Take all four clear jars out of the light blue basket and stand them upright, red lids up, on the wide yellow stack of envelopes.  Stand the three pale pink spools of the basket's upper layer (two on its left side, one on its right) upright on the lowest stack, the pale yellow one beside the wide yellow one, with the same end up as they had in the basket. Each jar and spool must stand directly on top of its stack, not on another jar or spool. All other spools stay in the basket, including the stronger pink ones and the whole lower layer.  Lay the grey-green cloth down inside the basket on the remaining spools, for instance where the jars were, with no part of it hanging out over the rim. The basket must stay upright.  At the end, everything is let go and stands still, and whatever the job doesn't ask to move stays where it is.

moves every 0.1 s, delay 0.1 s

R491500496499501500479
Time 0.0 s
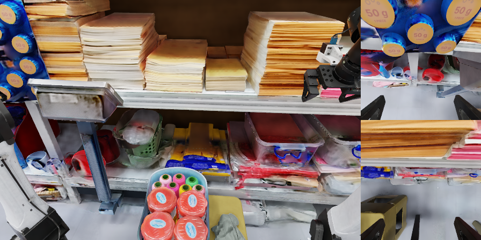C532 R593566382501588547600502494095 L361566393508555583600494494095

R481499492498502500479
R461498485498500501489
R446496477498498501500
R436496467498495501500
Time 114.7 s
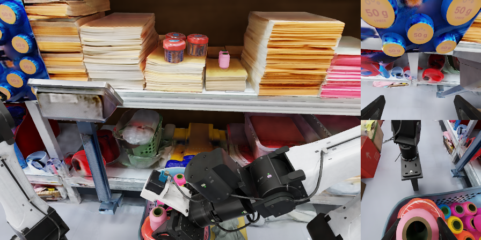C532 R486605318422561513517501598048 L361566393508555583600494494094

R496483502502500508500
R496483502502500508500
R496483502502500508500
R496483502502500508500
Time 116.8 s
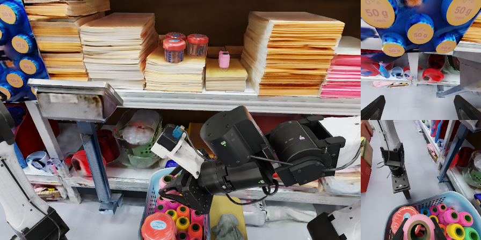C532 R491582328422555530536499593031 L361566393508555583600494494094

R541464555499534496490
R542466555499534496490
R543468556499534497490
R542471556499534497490
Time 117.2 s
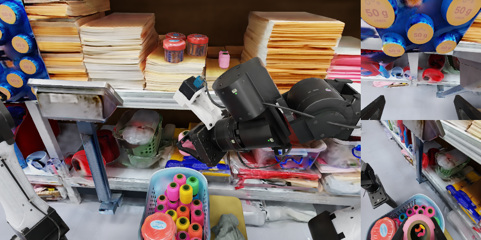C532 R503565347437554557567500574031 L361566393508555583600494494094

R541475557499534497490
R541477557498533497490
R541478559498532497490
R540478559499531498490
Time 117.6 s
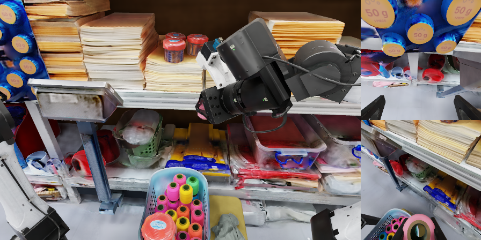C532 R513557364457554573586500551031 L361566393508555583600494494094

R538480560499529498490
R536482561499527498490
R531485564499522499490
R526487567499518500490
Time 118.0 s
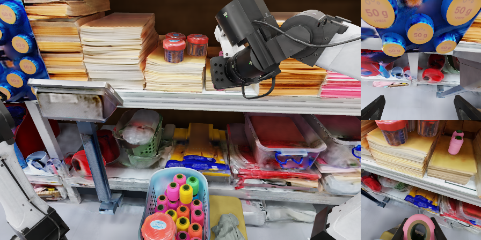C532 R524549385481553583598500522031 L361566393508555583600494494094

R519493570499510500490
R511497572499504500490
R506502575
R503504577501498501490
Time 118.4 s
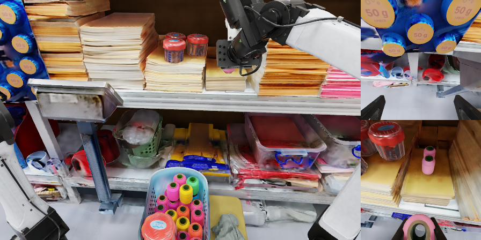C532 R534547408496554584600500505031 L361566393508555583600494494094

R502509565501497501490
R501514552502498501490
R499515529501498501490
R498513516500499501490
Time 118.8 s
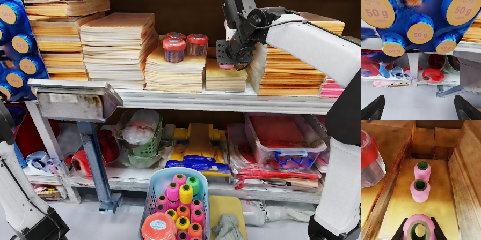C532 R537552427498554584600499503031 L361566393508555583600494494094

R497510508
R498508506
R498506506
R498506505
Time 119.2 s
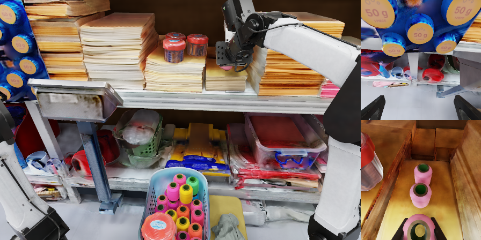C532 R537553429498554584600499503031 L361566393508555583600494494094

R499506505
R499507505
R499506505
R499506504
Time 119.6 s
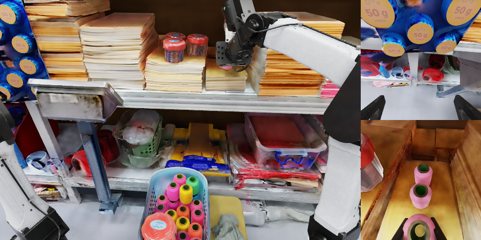C532 R537554430497554584600500503031 L361566393508555583600494494094

R498503502
hold
R500497500
R500497500
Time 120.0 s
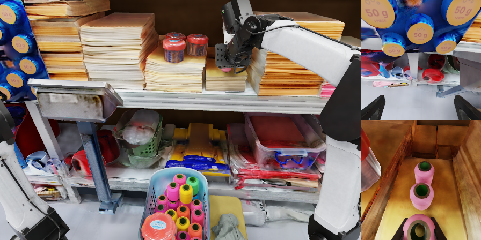C532 R537555431497555583600500504031 L361566393508555583600494494094

R500497500
R500497500
R500497500
R500497500
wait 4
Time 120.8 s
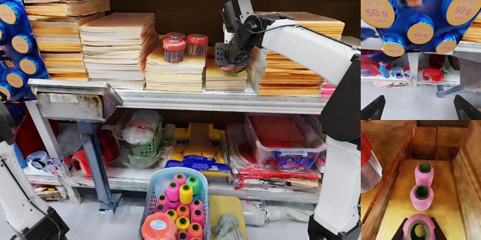C532 R537555431497554584600500504031 L361566393508555583600494494094

R501500500500500500516
R501500499500500500516
R501499487500500500512
R501498474
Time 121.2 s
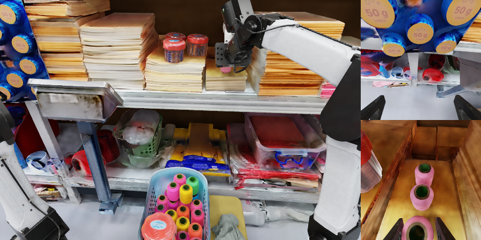C532 R537555431497554584600500504045 L361566393508555583600494494094

R498495449499493500500
R496486428501487501500
R484483421502476503500
R473487423503468503500
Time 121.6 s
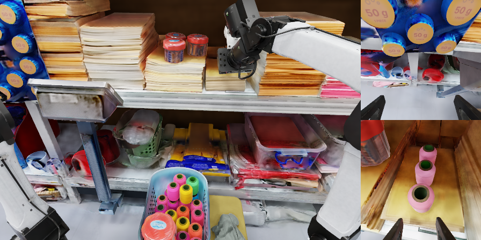C532 R536555417491556582599500511046 L361566393508555583600494494094

R455504432501461502500
R440521438500457500500
R432530440500454500500
R432530438501454500500
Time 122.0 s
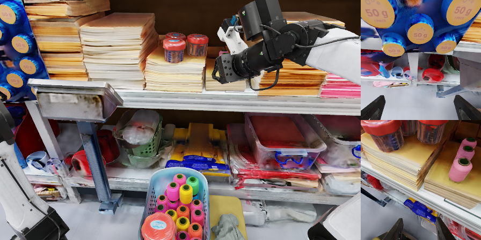C532 R524555396461554574589502546046 L361566393508555583600494494094

R436524434503454502535
R439518431504454504535
R446518427505455506519
R451519424505455507500
